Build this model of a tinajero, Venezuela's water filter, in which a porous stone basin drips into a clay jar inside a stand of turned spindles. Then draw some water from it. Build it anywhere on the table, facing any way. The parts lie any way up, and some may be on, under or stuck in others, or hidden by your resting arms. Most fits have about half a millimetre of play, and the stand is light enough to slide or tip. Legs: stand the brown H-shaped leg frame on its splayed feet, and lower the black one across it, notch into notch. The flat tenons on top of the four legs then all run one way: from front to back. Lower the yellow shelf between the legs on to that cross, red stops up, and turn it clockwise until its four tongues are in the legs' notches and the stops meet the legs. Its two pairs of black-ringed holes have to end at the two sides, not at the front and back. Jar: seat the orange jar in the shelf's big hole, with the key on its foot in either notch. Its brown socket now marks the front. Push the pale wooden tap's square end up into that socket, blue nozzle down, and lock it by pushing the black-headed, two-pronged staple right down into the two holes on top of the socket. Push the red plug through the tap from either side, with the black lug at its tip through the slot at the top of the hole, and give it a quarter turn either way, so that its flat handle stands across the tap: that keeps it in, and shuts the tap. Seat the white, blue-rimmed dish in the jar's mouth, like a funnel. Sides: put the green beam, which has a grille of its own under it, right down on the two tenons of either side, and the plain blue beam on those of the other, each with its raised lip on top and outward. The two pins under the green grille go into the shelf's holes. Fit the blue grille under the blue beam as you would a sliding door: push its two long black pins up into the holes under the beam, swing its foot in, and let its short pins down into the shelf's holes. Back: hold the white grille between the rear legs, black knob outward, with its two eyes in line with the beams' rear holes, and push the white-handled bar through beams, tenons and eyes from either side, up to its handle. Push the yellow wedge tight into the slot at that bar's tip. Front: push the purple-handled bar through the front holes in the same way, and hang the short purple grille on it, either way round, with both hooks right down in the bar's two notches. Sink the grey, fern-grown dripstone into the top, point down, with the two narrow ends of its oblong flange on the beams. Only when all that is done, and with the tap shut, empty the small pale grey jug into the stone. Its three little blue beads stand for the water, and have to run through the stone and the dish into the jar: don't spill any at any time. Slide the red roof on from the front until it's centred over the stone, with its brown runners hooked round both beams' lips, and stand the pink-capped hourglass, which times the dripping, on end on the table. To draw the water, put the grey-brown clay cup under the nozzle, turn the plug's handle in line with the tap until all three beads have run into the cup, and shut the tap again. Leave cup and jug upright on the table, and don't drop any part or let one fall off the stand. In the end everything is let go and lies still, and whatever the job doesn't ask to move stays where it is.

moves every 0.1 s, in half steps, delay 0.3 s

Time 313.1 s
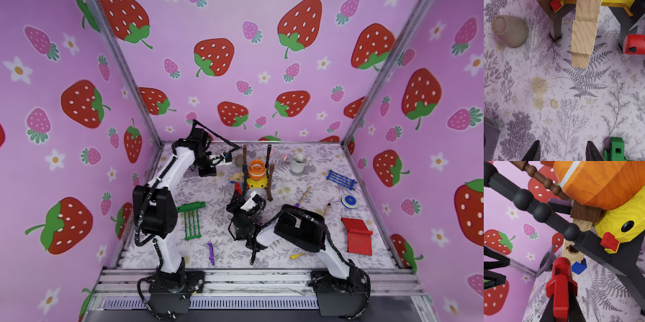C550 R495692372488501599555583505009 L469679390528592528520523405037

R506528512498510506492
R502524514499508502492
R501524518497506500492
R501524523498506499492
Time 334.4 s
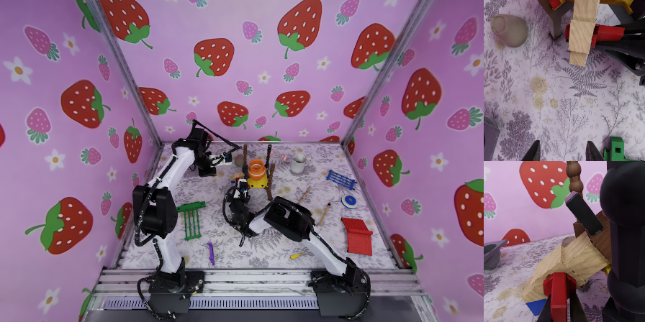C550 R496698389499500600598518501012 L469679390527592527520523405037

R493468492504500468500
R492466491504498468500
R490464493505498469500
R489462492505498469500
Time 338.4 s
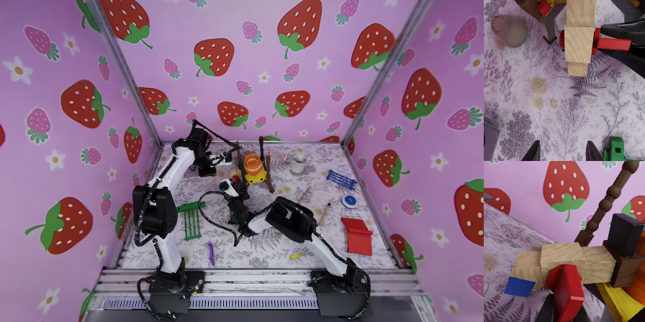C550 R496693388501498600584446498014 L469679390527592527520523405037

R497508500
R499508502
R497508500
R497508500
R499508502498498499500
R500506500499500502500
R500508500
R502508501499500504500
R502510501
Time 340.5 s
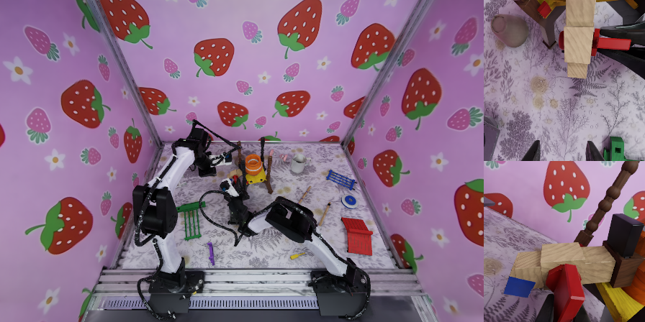C550 R495693389500498600588452500014 L469679390527592527520523405037

R503534500497502500500
R503538500
R504540498497502500500
R504540498
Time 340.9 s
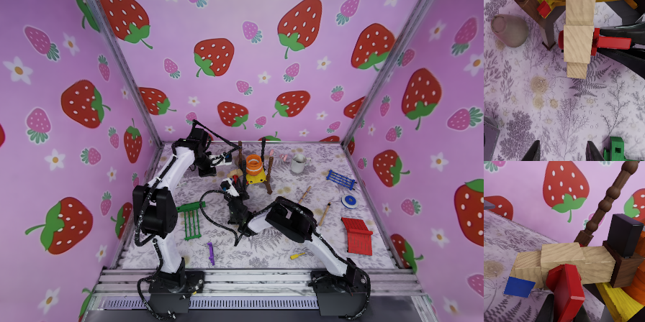C550 R495693389500498600589455499014 L469679390527592527520523405037

R504540498
R506540499
R504540498
R506536499
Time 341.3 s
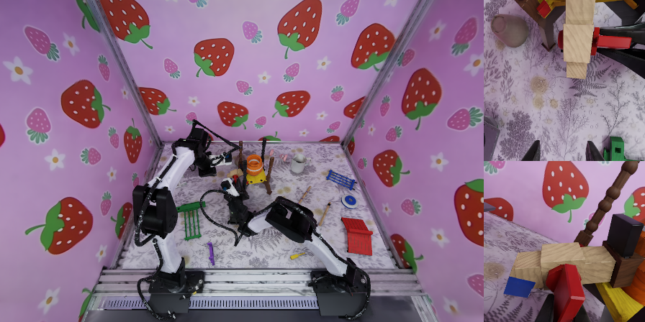C550 R495693389500498600590456500014 L469679390527592527520523405037

R506524499
R503506500
R503494500
R503494500
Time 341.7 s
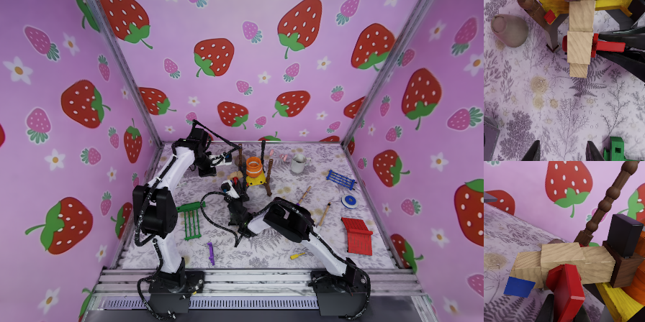C550 R495699388500500600589454500014 L469679390527592527520523405037

R502496501
R502496501
hold
hold
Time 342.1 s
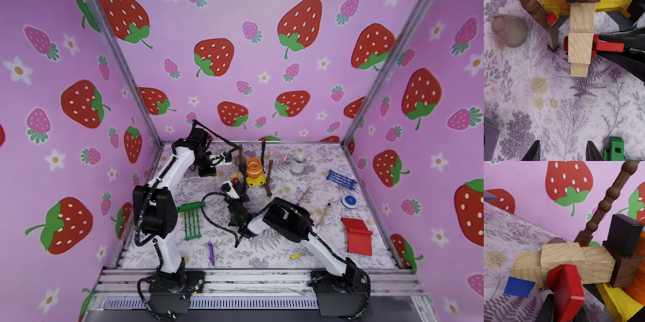C550 R495698388500500600589455500014 L469679390527592527520523405037

R500500500
R500504500
R500504500
R498506499
R497508500
R497508500
R497508500
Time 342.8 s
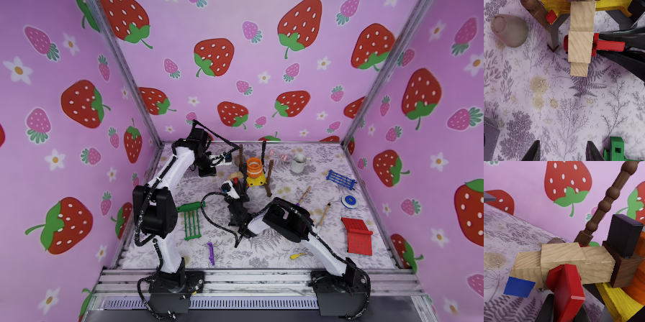C550 R495698388500499600590455499014 L469679390527592527520523405037

R497508500
R497508500
R497508500
R498506499
R498506499
R498504499
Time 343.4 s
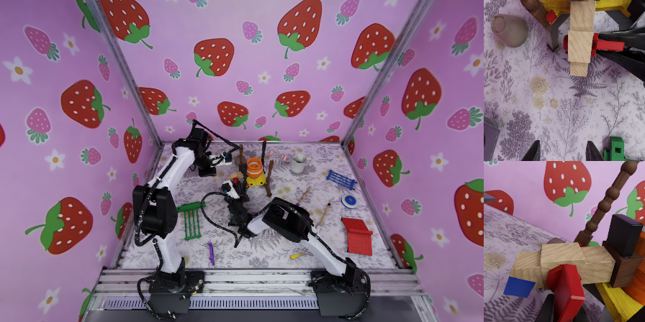C550 R495698389501499600590456499014 L469679390527592527520523405037

R500504500
R500504500
R501504498
R501504498
R501504498
R501504498
R501504498
R501504498
R500504500500500500500
R500504500499500502500
R500504500499500504500
R499502502
R497502500500500507500
R497502500498500509500
R497502500497498510500
R497502500497498510500
R500504500497500508500
R500506500497500508500
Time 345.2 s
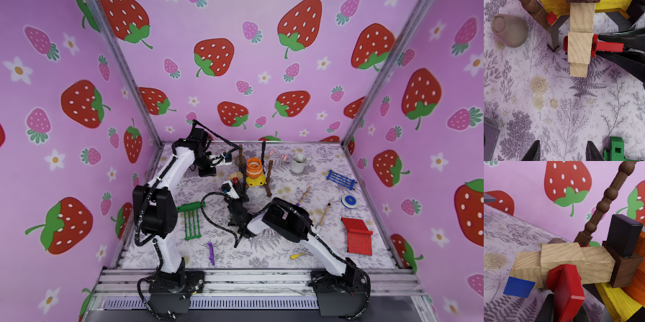C550 R495698389500499600590457499014 L469679390527592527520523405037

R500508500497500508500
R500508500497500508500
R501510498495500506500
R501510498495500506500
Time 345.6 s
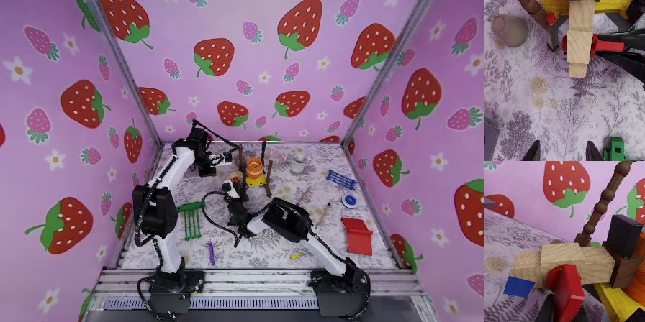C550 R495698389500498600592460499014 L469679390527592527520523405037

R501510498495500504500
R498510499496498502500
R498508499
R501508498496500499500
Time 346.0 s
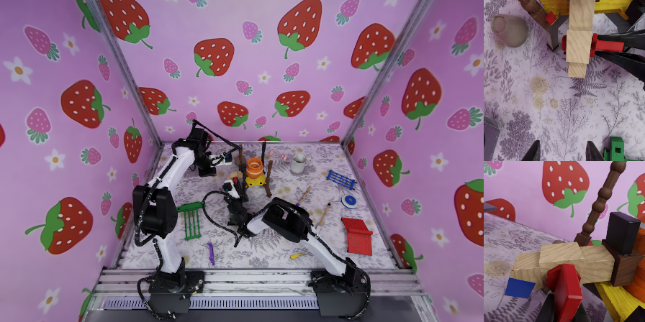C550 R494698389500498600594466499014 L469679390527592527520523405037

R501508498
R501508498496500499500
R500508497
R500508497497498500500
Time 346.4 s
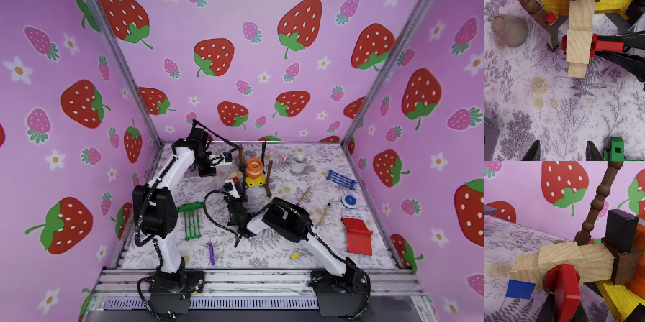C550 R494698389500499600595469500013 L469679390527592527520523405037

R500508497496498502500
R500508497
R501508498496500502500
R501508498
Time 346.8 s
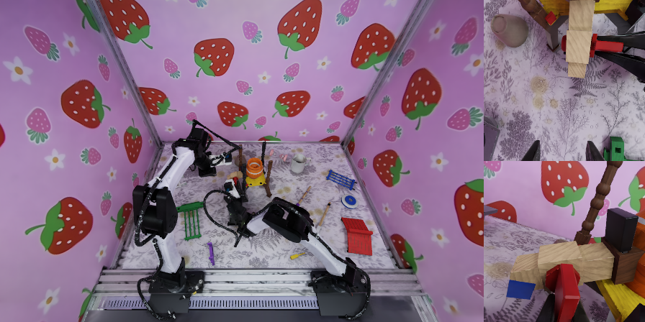C550 R494698389500500600596471500013 L469679390527592527520523405037

R500508497498500503500
R500508497
R500508497498498503500
R498506499
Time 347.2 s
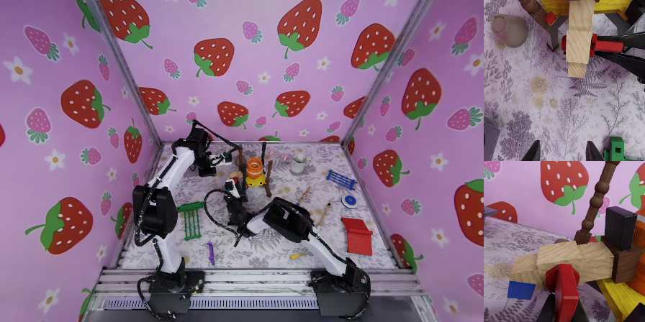C550 R494698389500500600596473500013 L469679390527592527520523405037

R500508497
R501508498
R501508498
R501508498
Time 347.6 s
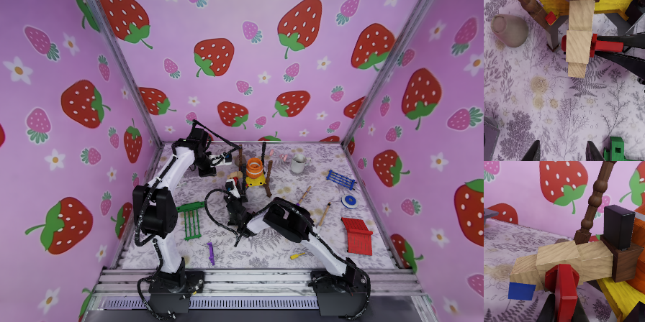C550 R494698389500501600597475500012 L469679390527592527520523405037

R500508497
R501508498
R501508498
R501506498
R501506498
hold
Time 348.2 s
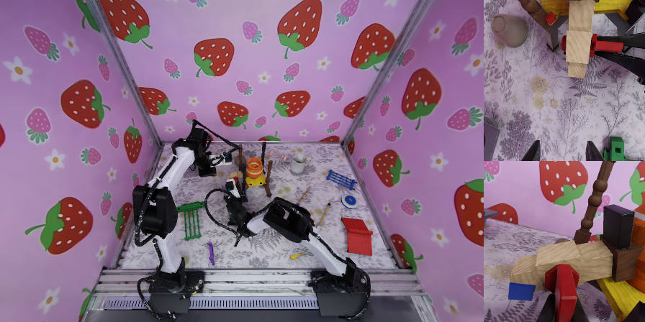C550 R494698389500501600597475500012 L469679390527592527520523405037

R500504500
R500504500
R500504500
hold
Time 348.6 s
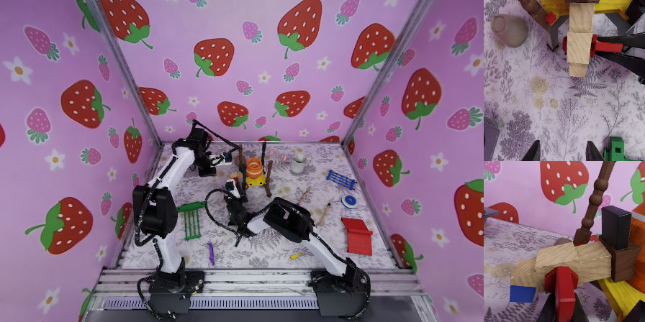C550 R494698389500501600597475501012 L469679390527592527520523405037

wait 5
R502502501500500500500
R505498504502498501500
R505498504
R505496504502496504500
R502492504504496505500
R502490504504494508500
R502486504504496508500
R502486504504496508500
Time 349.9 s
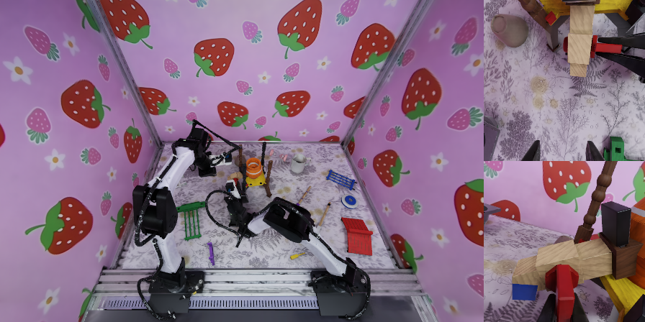C550 R494700388498502600597474503012 L469679390527592527520523405037

R502484504504496508500
R502484504506494509500
R500484503504494508500
R500488500504494508500
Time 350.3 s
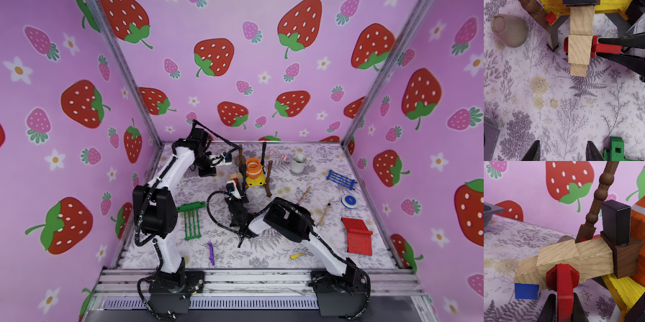C550 R494700388495501600597475505012 L469679390527592527520523405037

R502490501504496505500
R502492501504496505500
R502492501504496505500
R502492501504496505500
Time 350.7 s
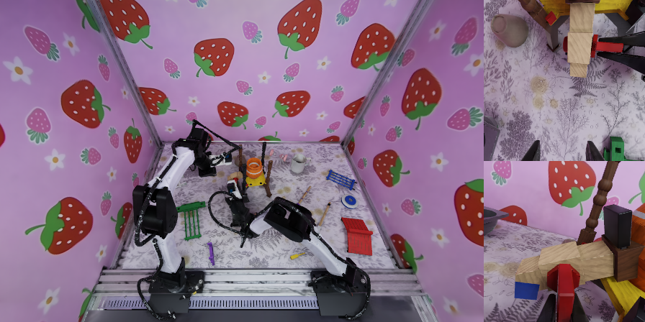C550 R494698388492500600597477508012 L469679390527592527520523405037

R502492501504496505500
R502494501502496504500
R500490497
R496488495
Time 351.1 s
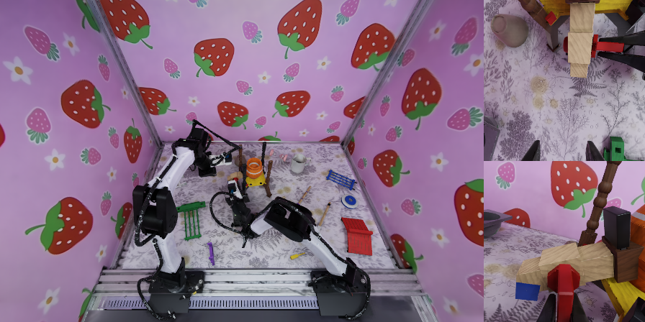C550 R494698388489498599597479510012 L469679390527592527520523405037

R495486494
R496486495
R498490496
R500492497498500499500
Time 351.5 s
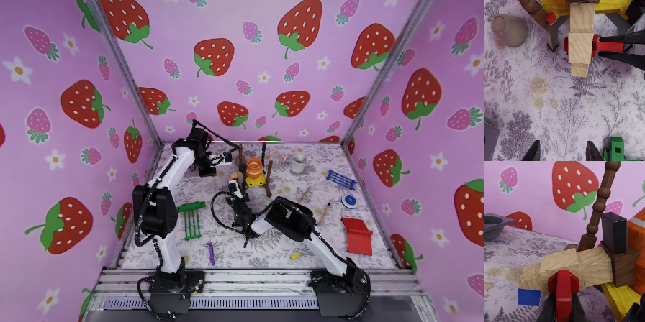C550 R494696388488497599597480511012 L469679390527592527520523405037

R498496496
R496498495
R498504496496500495500
R498510496495500494500
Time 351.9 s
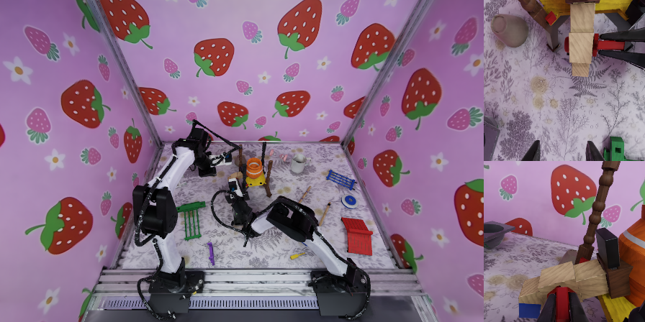C550 R493692388488496599598482511012 L469679390527592527520523405037

R499514494495500494500
R501516496495502494500
R501516496496502495500
R501514496496502495500
